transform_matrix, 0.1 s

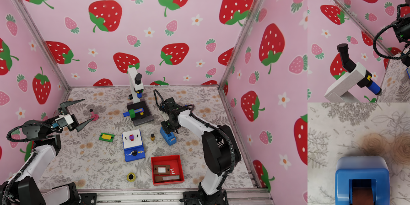R 342 -152 79, 28 14 -95, 45 -89 0, 38. L 277 209 342, 42 -90 13, -59 -37 -72, 84. Camera -141 -67 884, 64 -1 -77, -2 -100 -1
right matrix: 0.848 0.450 0.280 0.342 0.428 -0.893 0.141 -0.152 0.313 0.000 -0.950 0.079; gripper: 0.038
left matrix: -0.695 -0.586 0.416 0.277 -0.226 -0.372 -0.900 0.209 0.682 -0.720 0.126 0.342; gripper: 0.084

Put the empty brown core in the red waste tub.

right matrix: 0.851 0.451 0.267 0.338 0.430 -0.892 0.139 -0.152 0.301 -0.003 -0.954 0.065
left matrix: -0.695 -0.587 0.416 0.277 -0.225 -0.372 -0.901 0.209 0.683 -0.719 0.126 0.342
